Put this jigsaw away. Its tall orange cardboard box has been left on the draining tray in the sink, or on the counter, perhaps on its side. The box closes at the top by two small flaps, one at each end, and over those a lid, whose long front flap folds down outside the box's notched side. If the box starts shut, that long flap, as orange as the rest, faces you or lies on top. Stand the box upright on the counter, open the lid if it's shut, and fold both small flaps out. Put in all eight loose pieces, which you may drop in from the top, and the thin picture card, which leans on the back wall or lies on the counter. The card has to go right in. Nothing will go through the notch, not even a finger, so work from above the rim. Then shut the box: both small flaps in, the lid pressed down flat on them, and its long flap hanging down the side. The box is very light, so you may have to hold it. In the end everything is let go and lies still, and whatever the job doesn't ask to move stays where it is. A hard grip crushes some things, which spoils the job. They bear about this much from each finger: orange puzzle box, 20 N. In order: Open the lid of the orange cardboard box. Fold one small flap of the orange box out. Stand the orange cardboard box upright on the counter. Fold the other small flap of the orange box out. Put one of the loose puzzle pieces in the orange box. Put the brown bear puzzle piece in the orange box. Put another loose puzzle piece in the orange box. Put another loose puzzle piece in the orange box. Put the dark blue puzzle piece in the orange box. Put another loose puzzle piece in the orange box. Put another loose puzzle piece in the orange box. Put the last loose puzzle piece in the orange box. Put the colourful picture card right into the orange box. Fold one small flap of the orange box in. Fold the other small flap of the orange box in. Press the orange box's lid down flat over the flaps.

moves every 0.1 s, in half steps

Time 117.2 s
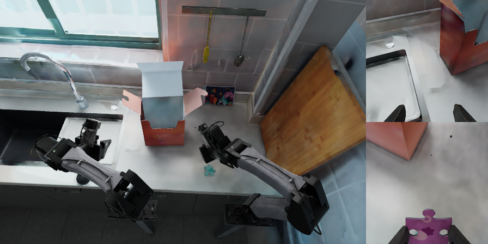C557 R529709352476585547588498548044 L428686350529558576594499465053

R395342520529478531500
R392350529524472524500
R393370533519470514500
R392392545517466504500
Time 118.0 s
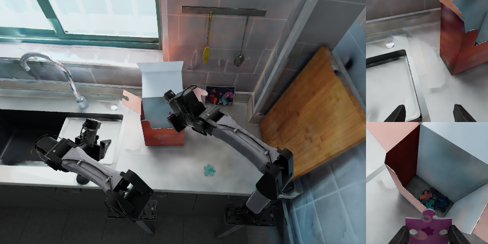C557 R492679374455573551572497569044 L428686350529558576594499465053

R425486594512470479500
R452508583508474475500
R477518577503478474500
R501516550500484476500
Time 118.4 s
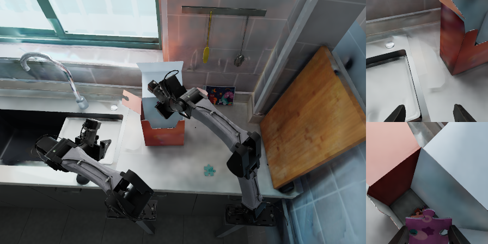C557 R482684390458577547564488576044 L428686350529558576594499465053

R511508529498486480500
R514496503499488488500
R513484493501492494500
R509480491504494498500
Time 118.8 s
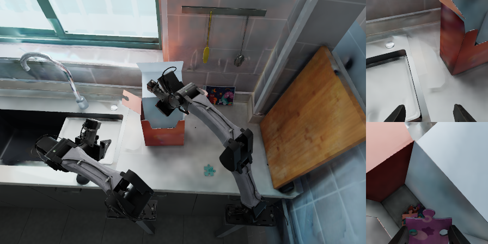C557 R483687393461581544560486579044 L428686350529558576594499465053

R507478493504496500500
R505476493
R505476493
R506476495
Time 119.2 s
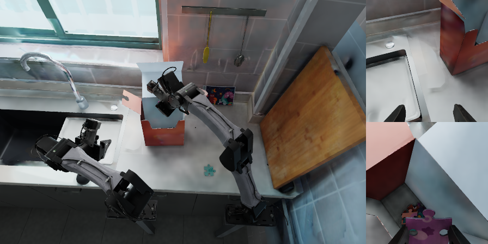C557 R483687393462581543559485580044 L428686350529558576594499465053

R504476496
R504474498
R504474498
R502474498
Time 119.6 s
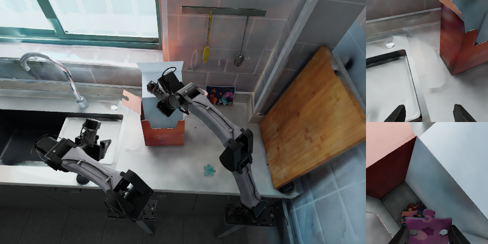C557 R483687393462582543558485580044 L428686350529558576594499465053

R502476500
R502480500
R500488500
hold
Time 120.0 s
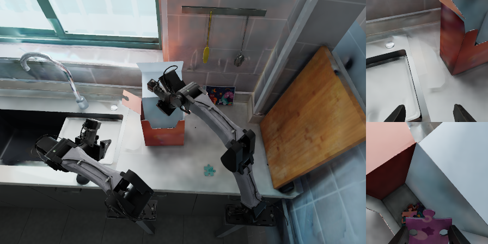C557 R484684392460580545558484580044 L428686350529558576594499465053

hold
R498504502
R498504502
R498504502
R500506502
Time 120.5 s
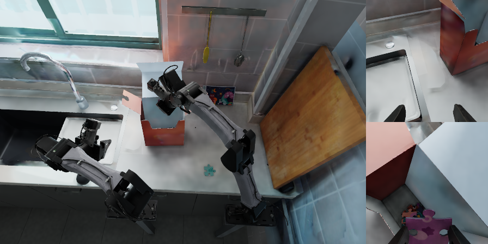C557 R484683392460580545558484580044 L428686350529558576594499465053

R500508502
R500508502
R498506500
R498506500
R498506500
R498506500498500498540
R498506500498500498540
R498506500500500498525
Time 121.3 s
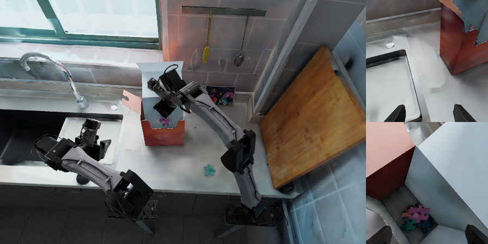C557 R484682393460579545559484579083 L428686350529558576594499465053

R498512500
R500516500
R500514500
R500514500
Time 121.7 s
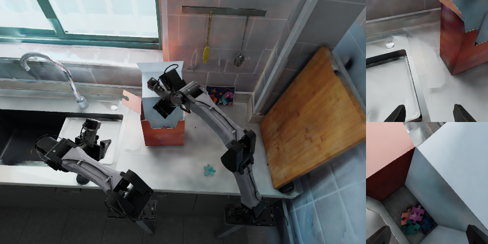C557 R484682393460579546559484579085 L428686350529558576594499465053

R500514500
R502502476498488502500
R503492451497476506500
R519470406505460506500
R528418377517446512500
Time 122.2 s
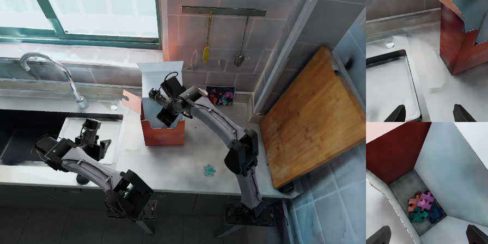C557 R488692383461586534549489586085 L428686350529558576594499465053

R549402363529442511500
R557412364535442509500
R568470375532446495500
R573516386527452485500
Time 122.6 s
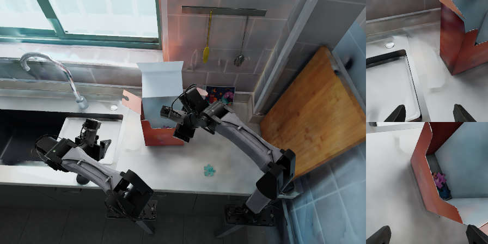C557 R501684362455584531526479594085 L428686350529558576594499465053

R579550408522460478500
R585564423522466474500
R589572441519474472500
R594578453517482472500
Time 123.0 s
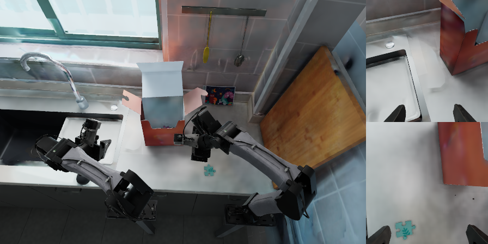C557 R517699346465590525507476597085 L428686350529558576594499465053

R595588465513490471500
R598594474509496471500
R591592489504504476500
R582588496500508478500
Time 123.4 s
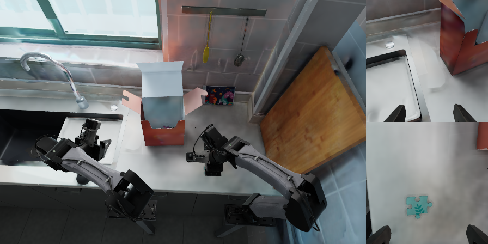C557 R533717339480596520501480598085 L428686350529558576594499465053

R557566506499510488500
R535550513500510496500
R516524517504508500500
R505512514504504502500
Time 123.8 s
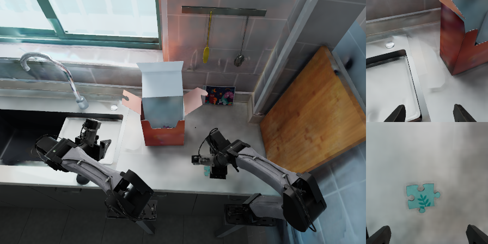C557 R539725339486597518505483598085 L428686350529558576594499465053

R501502510506500501500
R503502508
R505502506
R504502504
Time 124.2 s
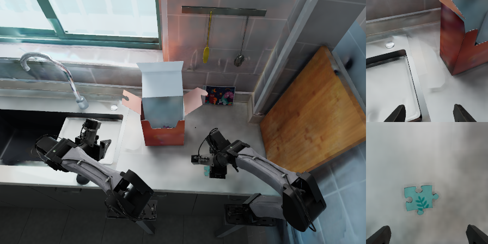C557 R539726339485597519505482598085 L428686350529558576594499465053

R504500504
R502498504
R500496504
R500496502
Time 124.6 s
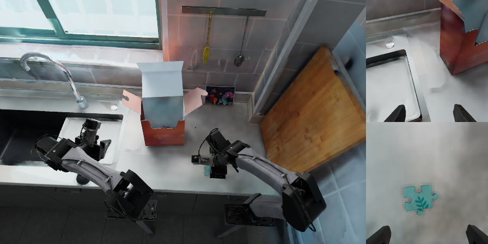C557 R539726339485597519505481598085 L428686350529558576594499465053

R500496502
R500496500
hold
hold
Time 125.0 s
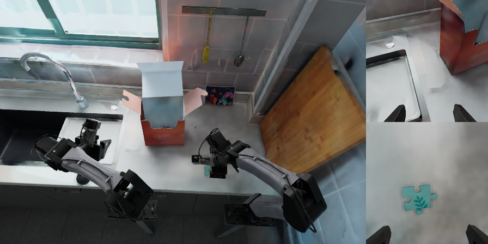C557 R539726340485597520505480598085 L428686350529558576594499465053

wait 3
R496522500491500493500
R490544501483500488500
R486564503474500482500
R481566508474502480500
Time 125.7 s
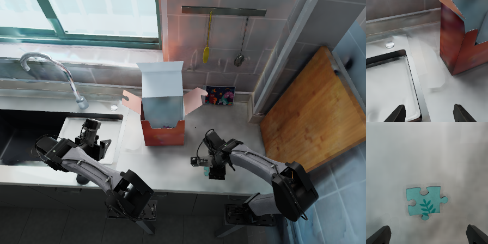C557 R540734339493599510504491599085 L428686350529558576594499465053

R477546514483502488500
R477532512489502491500
R485520508491502495500
R486514505493502495500
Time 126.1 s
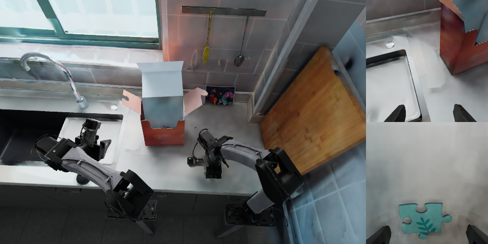C557 R538740340498600503504497600085 L428686350529558576594499465053

R488512503494502497500
R488510503494502497500
R488512503494502497500
R488512503493502495500
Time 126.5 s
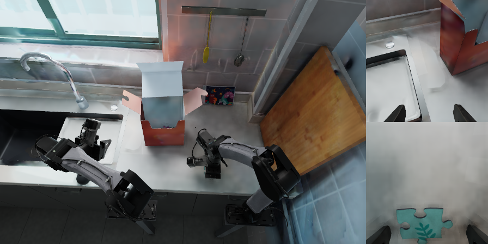C557 R538741340499600502504499600085 L428686350529558576594499465053

R490510501494502497500
R490506501
R492506499
R492506499
R492506499
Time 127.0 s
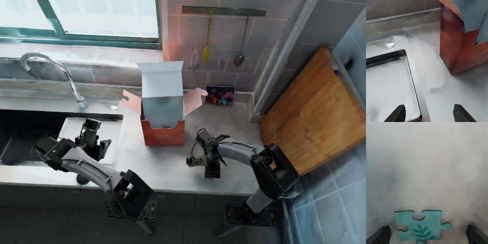C557 R538741341500600501504499600085 L428686350529558576594499465053

R492506499
R492506499
R496506496
R499506494
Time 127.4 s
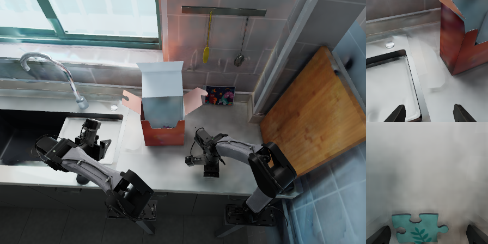C557 R537741342501600501504499600085 L428686350529558576594499465053

R499506494
R501506494
R501506494498500498463
R501506494498500498463
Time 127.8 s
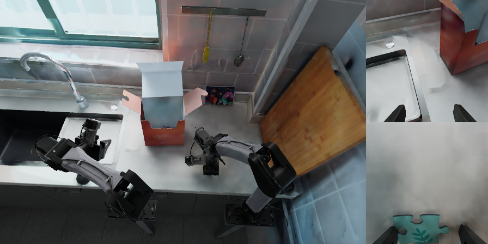C557 R537741342501600501504499600062 L428686350529558576594499465053

R501506492498500498480
R503506492498500498494
R503506492498500498494
R503506492498500498494
R503506492498500498504
R503506492
R503506492
R503506492
R499482494509498505500
R496456498519494512500
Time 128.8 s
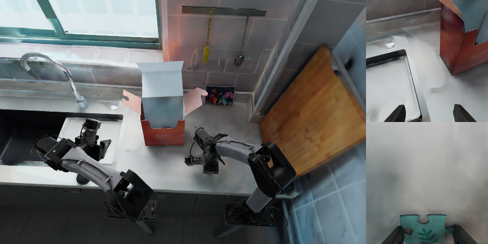C557 R537741342501600501505499600055 L428686350529558576594499465053

R477408508535496527500
R458362522546500542500
R441338532545504550500
R433336535537508551500
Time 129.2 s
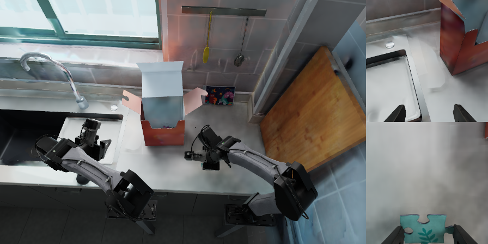C557 R530722345482595524506477597055 L428686350529558576594499465053

R425336536525512550500
R423338530515512551500
R423340530509512549500
R423340532505510548500
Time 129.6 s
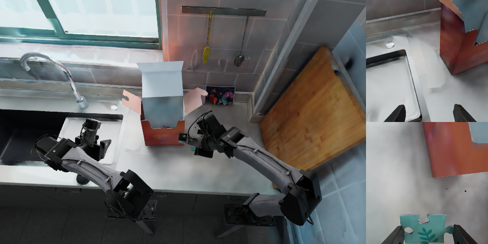C557 R519702352465587535517469593055 L428686350529558576594499465053

R416352542498510544500
R411370551494510541500
R404400568489512533500
R401418580487514527500
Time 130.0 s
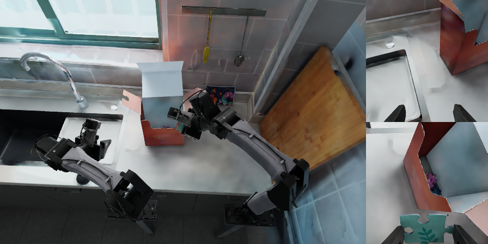C557 R505680364451577540530471591055 L428686350529558576594499465053

R403454598486518519500
R408484608485520514500
R427522600486524501500
R445540594489528495500
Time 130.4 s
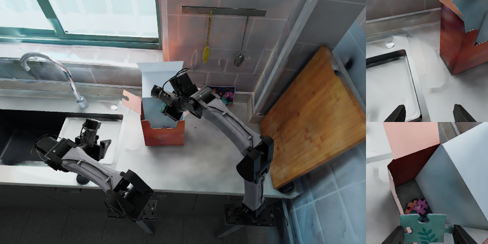C557 R486680385450577540542480589055 L428686350529558576594499465053

R472536567493528491500
R493522549497526488500
R509500525499520492500
R513486511502512496500
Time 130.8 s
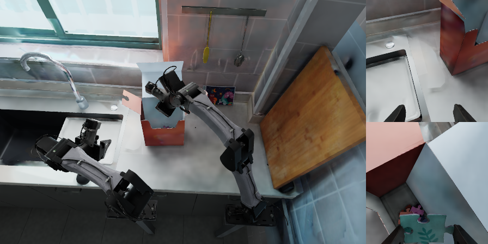C557 R482686393458580542549481585055 L428686350529558576594499465053

R514484501502508498500
R510484501
R506482501
R504482504
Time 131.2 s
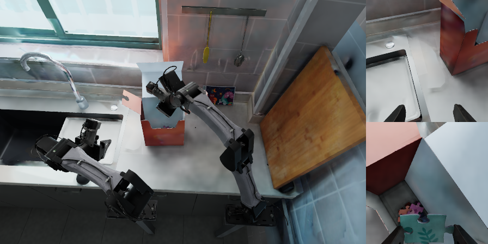C557 R484686393461581543552481584055 L428686350529558576594499465053

R502482502
R502486502
R502490500
R502492500
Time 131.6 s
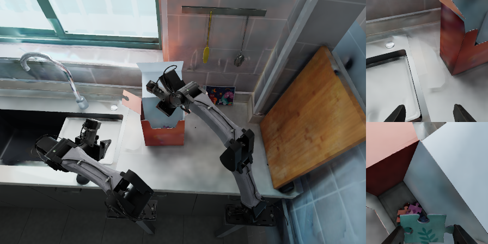C557 R484685393461581544552480583055 L428686350529558576594499465053

R502494500
R500494498
R500494498
R500494498
R502494500
R502494500
R500494500
R502494500
R500494500
R502494500
R500494500
R500496498
R500496500
R500496500
R500496500
R500496500502498500514
R500496500502498500512
R500496500502498500507
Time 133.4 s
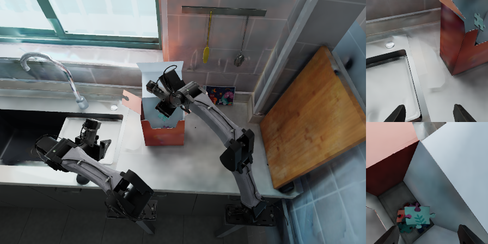C557 R484685393461581544552480583066 L428686350529558576594499465053

hold
hold
hold
R496486496497492508500
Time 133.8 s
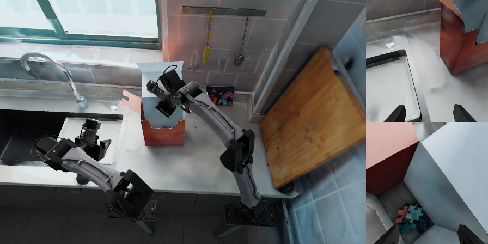C557 R484684393461581544552480583066 L428686350529558576594499465053

R491476493490484517500
R491448491481474536500
R495426488473464553500
R518420496466464564500
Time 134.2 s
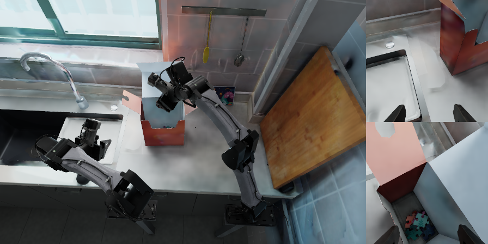C557 R482675392446575538547489588066 L428686350529558576594499465053

R532418497462464568500
R552416499459470572500
R568406499457474577500
R591410505455484573500
